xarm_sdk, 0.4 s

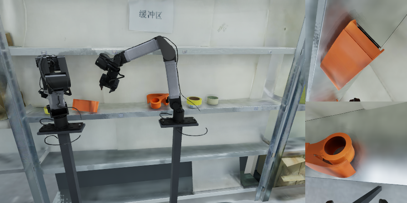R 181 96 160, 56 37 -75, 3 -91 -42, 46. L 176 312 142, 55 -28 -79, 82 38 43, 0. Camera -841 -55 435, 94 -12 -33, -13 -99 0
right.set_servo_cartesian([181.1, 96.2, 160.4, -150.6, -31.2, -14.1])
right.set_gripper_position(426)
left.set_servo_cartesian([176.3, 311.6, 142.5, 151.2, 25.8, 101.4])
left.set_gripper_position(0)

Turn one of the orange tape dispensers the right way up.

right.set_servo_cartesian([180.2, 95.3, 158.4, -151.0, -30.9, -13.7])
left.set_servo_cartesian([186.0, 304.9, 87.7, 148.0, 20.3, 98.8])
